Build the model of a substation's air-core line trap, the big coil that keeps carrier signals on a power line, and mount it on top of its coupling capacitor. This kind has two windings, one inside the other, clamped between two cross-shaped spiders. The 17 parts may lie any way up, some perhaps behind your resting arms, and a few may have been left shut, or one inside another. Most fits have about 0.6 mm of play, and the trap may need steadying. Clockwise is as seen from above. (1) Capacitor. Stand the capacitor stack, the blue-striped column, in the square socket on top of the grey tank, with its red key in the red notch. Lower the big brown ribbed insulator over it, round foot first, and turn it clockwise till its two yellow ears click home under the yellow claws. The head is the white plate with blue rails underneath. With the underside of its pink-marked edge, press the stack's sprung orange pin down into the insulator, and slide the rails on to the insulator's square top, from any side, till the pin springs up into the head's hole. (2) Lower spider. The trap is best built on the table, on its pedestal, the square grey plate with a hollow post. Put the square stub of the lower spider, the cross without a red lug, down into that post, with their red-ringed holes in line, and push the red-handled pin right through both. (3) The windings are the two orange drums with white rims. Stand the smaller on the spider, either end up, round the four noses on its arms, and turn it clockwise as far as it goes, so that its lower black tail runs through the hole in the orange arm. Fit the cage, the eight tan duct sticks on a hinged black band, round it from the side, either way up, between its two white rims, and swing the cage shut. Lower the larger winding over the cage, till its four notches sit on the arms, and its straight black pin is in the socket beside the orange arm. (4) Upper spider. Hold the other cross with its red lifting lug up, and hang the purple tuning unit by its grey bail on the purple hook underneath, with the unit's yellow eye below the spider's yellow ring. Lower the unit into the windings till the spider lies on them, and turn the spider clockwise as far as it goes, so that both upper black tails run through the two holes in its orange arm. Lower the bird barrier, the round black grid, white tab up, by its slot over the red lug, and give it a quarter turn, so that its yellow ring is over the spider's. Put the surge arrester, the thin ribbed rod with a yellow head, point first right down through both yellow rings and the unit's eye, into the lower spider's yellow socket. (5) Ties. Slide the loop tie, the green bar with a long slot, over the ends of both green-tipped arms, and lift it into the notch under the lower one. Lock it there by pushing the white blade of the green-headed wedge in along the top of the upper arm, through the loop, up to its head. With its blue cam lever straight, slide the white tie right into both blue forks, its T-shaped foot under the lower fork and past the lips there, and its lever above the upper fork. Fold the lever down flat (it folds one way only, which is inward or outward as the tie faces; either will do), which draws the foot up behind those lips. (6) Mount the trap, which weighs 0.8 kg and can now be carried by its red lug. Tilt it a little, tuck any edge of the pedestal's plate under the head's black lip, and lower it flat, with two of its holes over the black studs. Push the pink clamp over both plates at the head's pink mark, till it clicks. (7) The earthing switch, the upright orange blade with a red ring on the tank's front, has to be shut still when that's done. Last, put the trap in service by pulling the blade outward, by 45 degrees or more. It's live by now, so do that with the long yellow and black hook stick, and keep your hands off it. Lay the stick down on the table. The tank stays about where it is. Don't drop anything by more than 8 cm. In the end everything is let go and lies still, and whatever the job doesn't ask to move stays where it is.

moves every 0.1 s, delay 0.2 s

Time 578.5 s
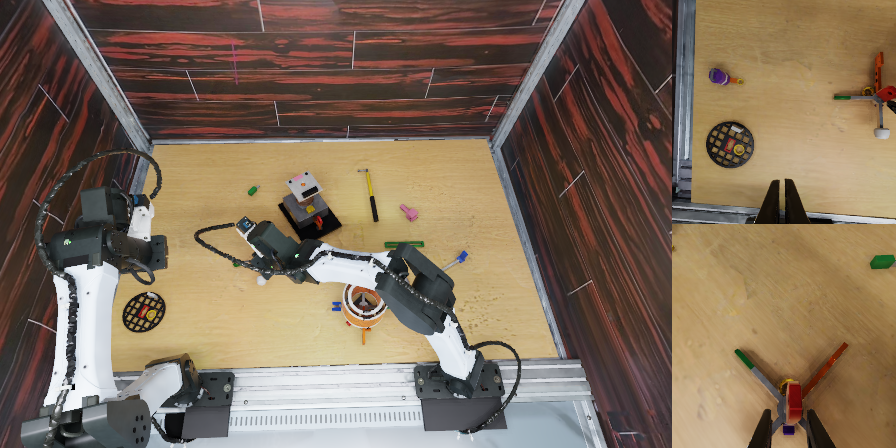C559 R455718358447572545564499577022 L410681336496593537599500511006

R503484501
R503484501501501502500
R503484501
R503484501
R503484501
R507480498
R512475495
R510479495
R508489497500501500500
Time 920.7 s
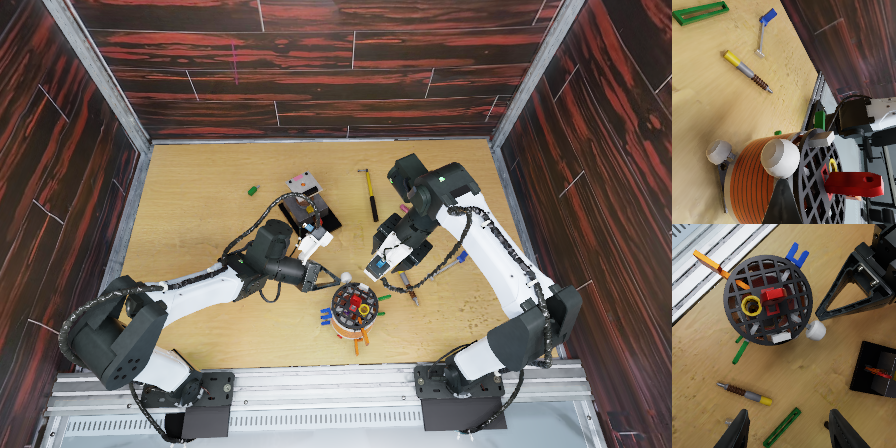C559 R529680334463592485430483569051 L506702331591542495533422447000

R498511512484522507500
R497511512484522507500
R496511512483522506500
R495510512483521506500
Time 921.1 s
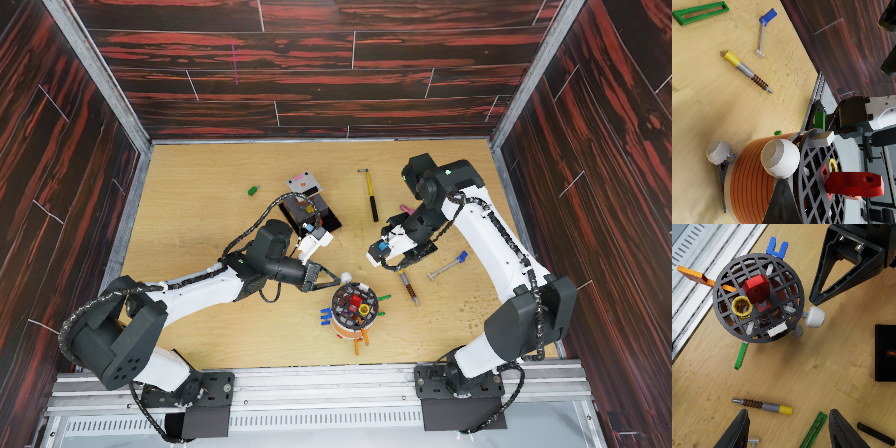C559 R532684337456587479446494584051 L506702331591542495533422447000

R495510512482521505500
R495511512482521505500
R494511512481521504500
R493511512481521504500
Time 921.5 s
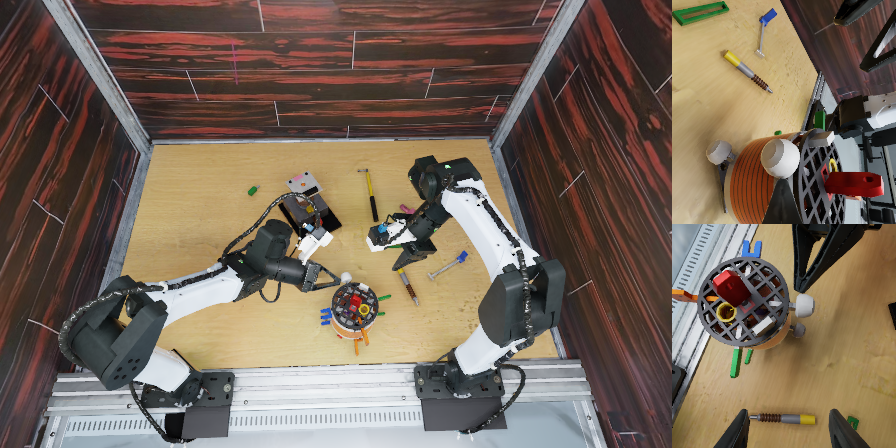C559 R533689340451582472464510593051 L506702331591542495533422447000

R492510512480521503500
R492510512480521503500
R492511513479521502500
R491511513479521502500
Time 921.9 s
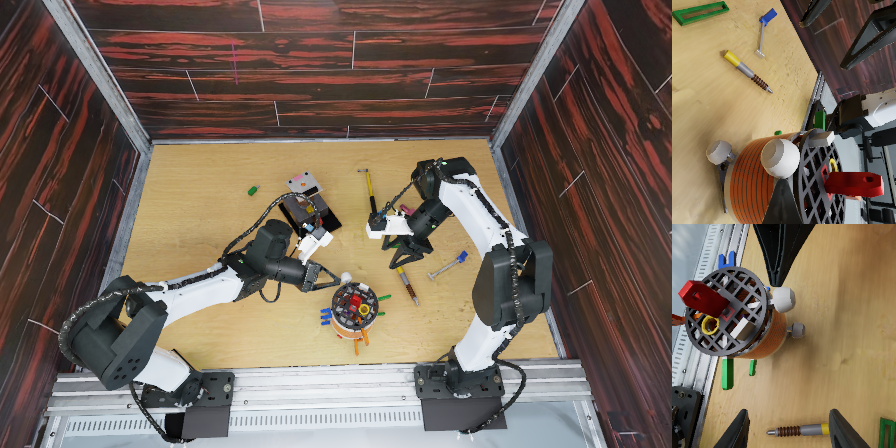C559 R533694342445576466482529594051 L506702331591542495533422447000

R490511513479520501500
R490511514479520501500
R489511514479519501500
R488511515479519500500
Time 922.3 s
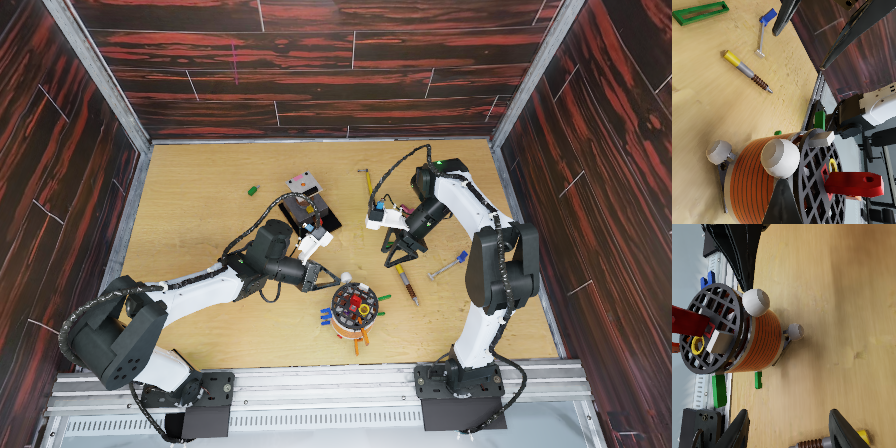C559 R532700345440569459500550586051 L506702331591542495533422447000

R487511514480518499500
R485511513480518499500
R485512511479517498500
R484513511479517498500
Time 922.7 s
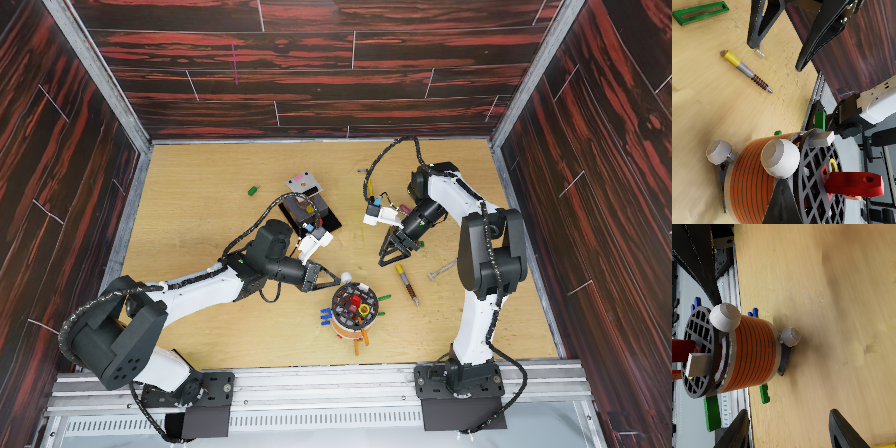C559 R530706347436562454515568571051 L506702331591542495533422447000

R483514509478516497500
R482514507478516496500
R481514504478515495500
R479515501478514495500
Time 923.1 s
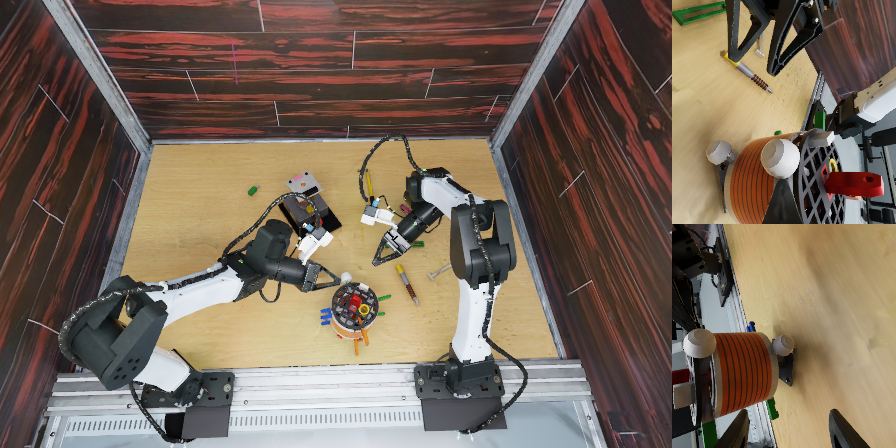C559 R528713348433555450529581550051 L506702331591542495533422447000

R477516495478513494500
R478516491478512494500
R482511493483509495500
R484507494487508497500
